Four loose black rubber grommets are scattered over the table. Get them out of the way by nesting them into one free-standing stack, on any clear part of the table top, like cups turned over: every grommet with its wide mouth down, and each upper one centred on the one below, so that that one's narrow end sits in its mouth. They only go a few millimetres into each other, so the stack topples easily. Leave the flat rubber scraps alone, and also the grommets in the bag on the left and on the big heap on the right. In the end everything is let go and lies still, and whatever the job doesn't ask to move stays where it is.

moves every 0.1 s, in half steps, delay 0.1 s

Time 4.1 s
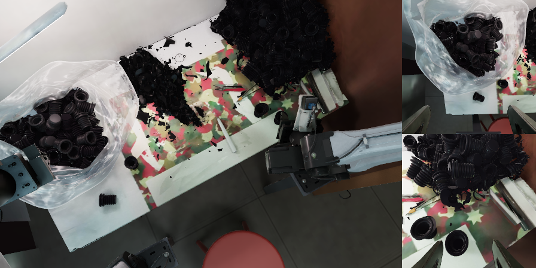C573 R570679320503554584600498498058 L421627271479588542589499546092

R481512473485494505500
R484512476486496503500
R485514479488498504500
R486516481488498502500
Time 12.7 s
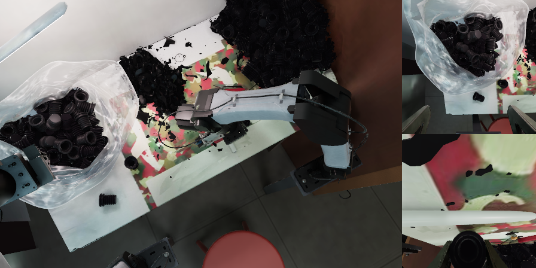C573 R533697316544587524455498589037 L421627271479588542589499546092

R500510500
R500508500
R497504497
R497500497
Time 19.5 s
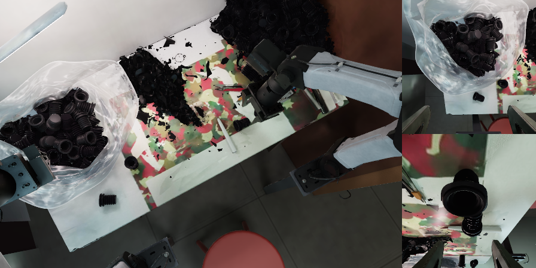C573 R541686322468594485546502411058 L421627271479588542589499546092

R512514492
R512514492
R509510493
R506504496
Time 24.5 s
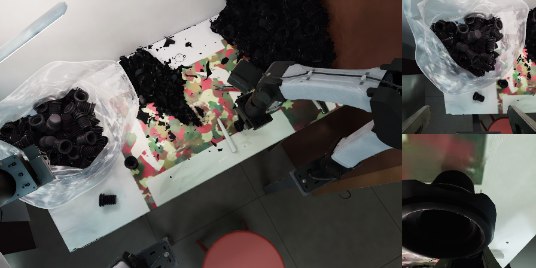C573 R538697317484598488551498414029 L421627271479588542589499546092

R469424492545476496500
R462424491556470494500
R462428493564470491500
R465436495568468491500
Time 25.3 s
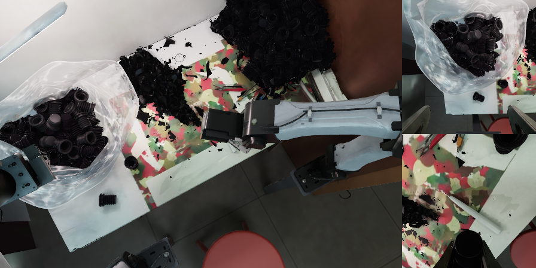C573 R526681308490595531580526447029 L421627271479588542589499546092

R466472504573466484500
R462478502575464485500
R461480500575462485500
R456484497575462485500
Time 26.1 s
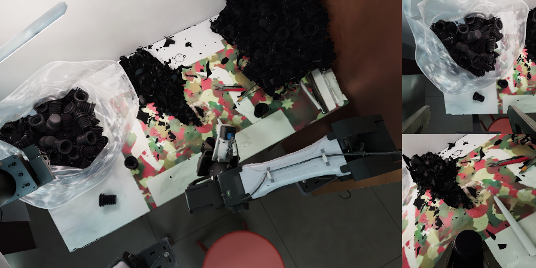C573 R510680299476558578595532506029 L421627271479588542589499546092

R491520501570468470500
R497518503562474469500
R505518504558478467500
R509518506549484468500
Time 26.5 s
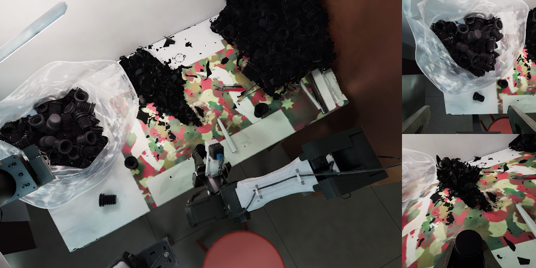C573 R503685295460532586591524533029 L421627271479588542589499546092

R514520508546488467500
R516522509539490468500
R520524508534492468500
R522526509527496470500
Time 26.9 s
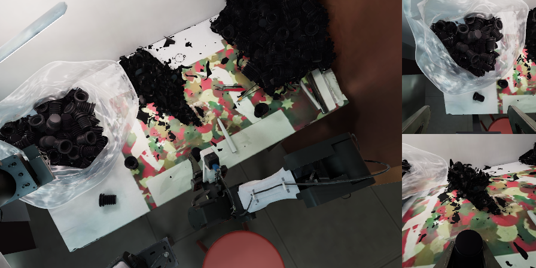C573 R500688294454520587589516543029 L421627271479588542589499546092

R524528510522500472500
R522518511515500480500
R520508510511502489500
R518502509507502492500
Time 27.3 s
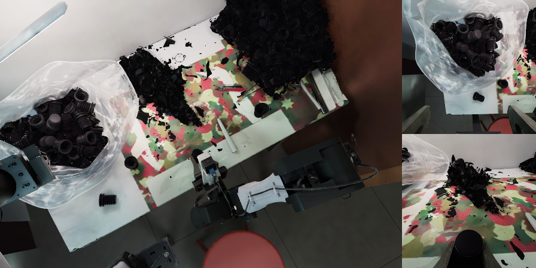C573 R501692294454518587589505546029 L421627271479588542589499546092

R518504509507502492500
R518504509507502494500
R518504509507502494500
R514502508505502493500
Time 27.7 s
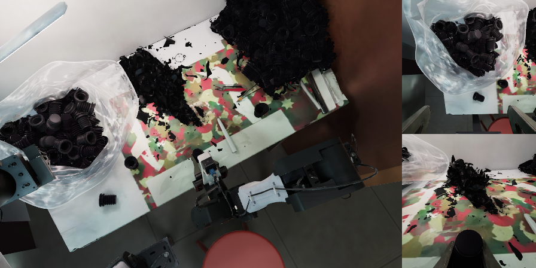C573 R501692294455518587589503546029 L421627271479588542589499546092

R509500506
R506500502
hold
hold
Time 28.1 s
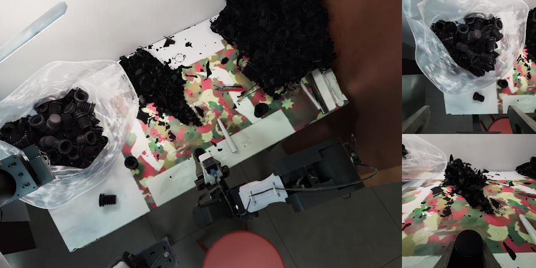C573 R503692295456517588589499545029 L421627271479588542589499546092

hold
hold
hold
R498498499499500504540 L506510500502500501465
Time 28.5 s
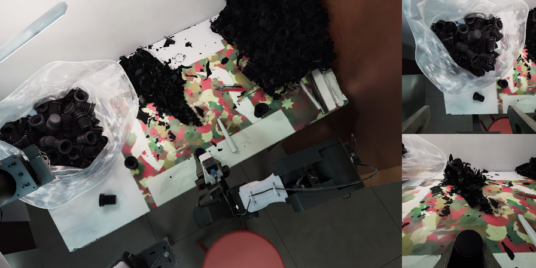C573 R503692295456517588589498545029 L421627271479588542589499546092

R498498499499500504540 L514520503505498504465
R498498499499500502522 L529538503509496506483
L540546501514492508500
R503488493 L553566497517488511500
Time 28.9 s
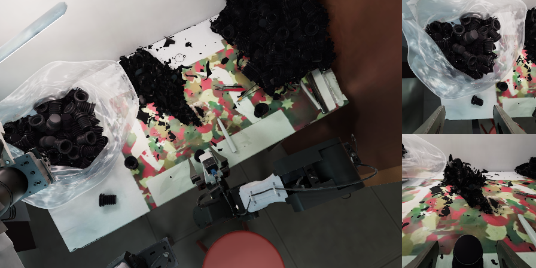C573 R503692295456517588589499545069 L423632274478586546590499544058

R507478483 L561584499521484513500
R509464473498500506500 L572606499523478513500
R502450464494500515500 L572618499526472515500
R498444462488502523500 L566626496526466515500
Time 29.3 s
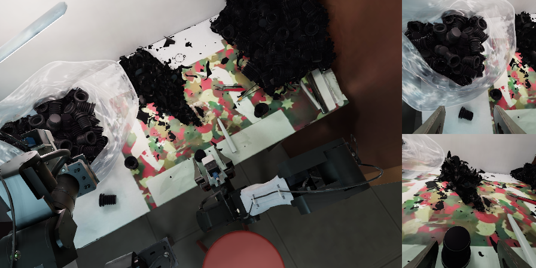C573 R507692294458518589588487545070 L437647277472577558591500542058

R497440464485502531500 L559626493528462516500
R502442468482504534488 L542610493527460517500
R512446470481506531488 L529594492527458517500
R531454482477508530494 L513570494528460516500
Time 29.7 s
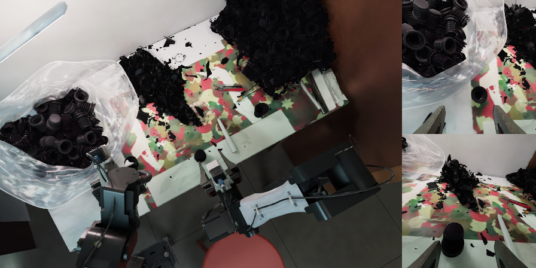C573 R512686290458518589588483545061 L453669279465566566589501546058

R546464493471510534500 L509560495526464515500
R562474516467512528500 L502546494523470513500
R578482538467514519500 L502536494519474512500
R574490551472514506500 L500526496517478511500
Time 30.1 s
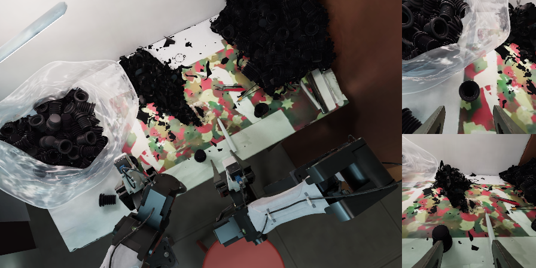C573 R519681290459520589590493543058 L459680280455558568584501554058

R559494552477512499500 L500522496516482509500
R544498552483510495500 L498516495514486508500
R536500549487506488500 L496514494512488507500
R529500542491502486500 L493506495510490506500
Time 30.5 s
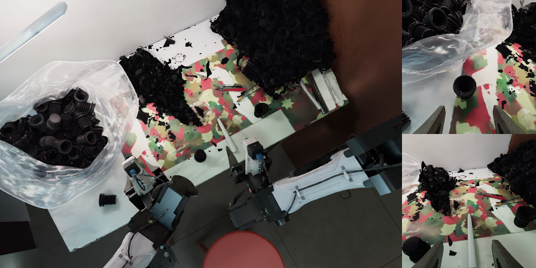C573 R530678299463529588593506537058 L462686280449552569580500559058

R524500536494500483500 L490500494506492507500
R519500529497498481500 L489496496507494505500
R514502523496498483500 L491496496504494506500
R509502514497498486500 L491498494504496506500
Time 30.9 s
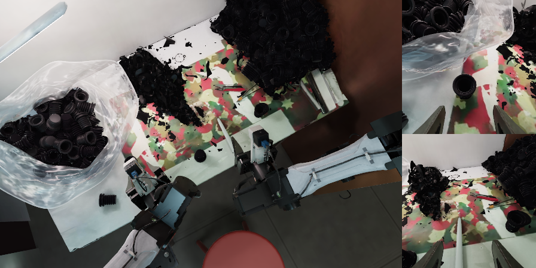C573 R534677305466532588594505535058 L462686280448550569579499561058

R506504507498498488500 L491498494502496505500
R503504503497500492500 L493498495
R501504503496500494500 L494500498
R501504503 L496500499
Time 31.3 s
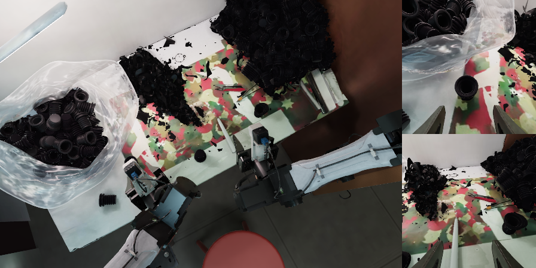C573 R534677306466533588594502535058 L461686280446549569578499562058

R501502503
hold
hold
hold
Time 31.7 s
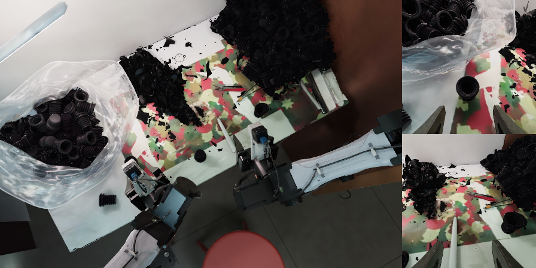C573 R534678306467535588594500535058 L461686279445548569578500563058

hold
hold
hold
L491508505
L484516513
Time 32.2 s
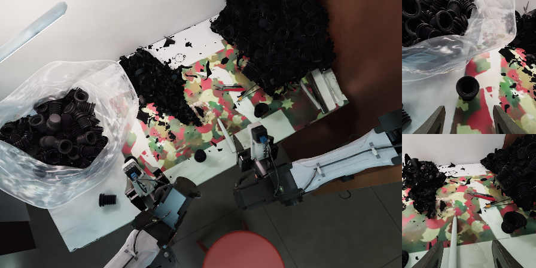C573 R534678306467536587594500535058 L461686280445548569578499563058

L477522521
L477526521492502503500
L482524519490504504500
L493518512490506503500
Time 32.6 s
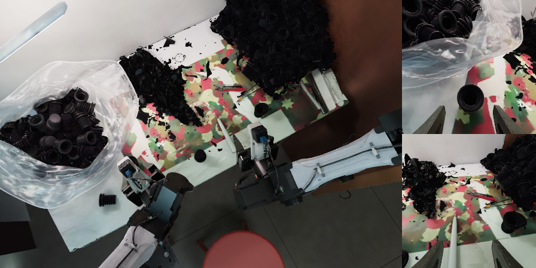C573 R535678306467536587594500535058 L457688283443546568576497565058

L496514511491508501500
L497512514494508500500
L496514516496506500500
L497514514494506500500
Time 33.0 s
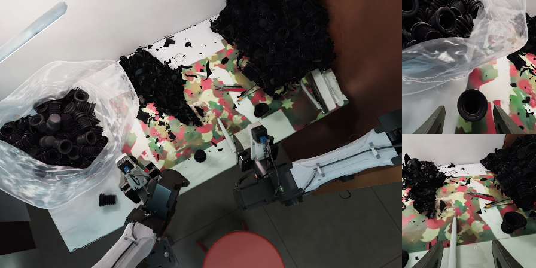C573 R535678306467536587594500535058 L455690285443547568576499565058

L495514513494506500500
L497512514496506499500
L499512513496506499500
L501510507496506499500
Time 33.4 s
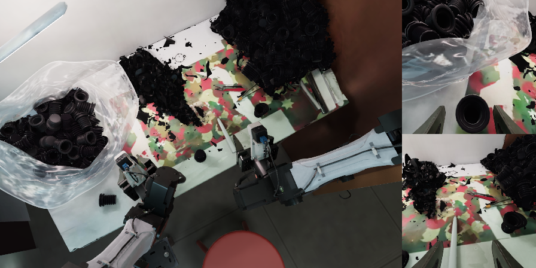C573 R534678306467536587594500535058 L453691286443547567576499565058

L504506506496506499500
L504504506496506499493
L504502506497504497492
L504502506
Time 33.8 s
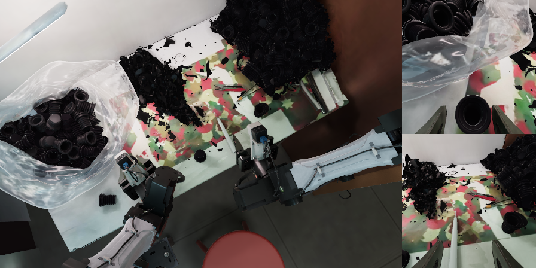C573 R534678306467536587594500535058 L453692286443547567577501564053

L504500506
L504500506
L503498503
L503496503502502501483
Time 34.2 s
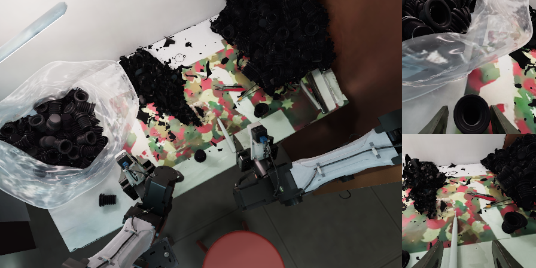C573 R534678306467536587594500535058 L453693287445549567578500563051

L501496503502500501483
L501496503502500501491
L501496503
L501496503
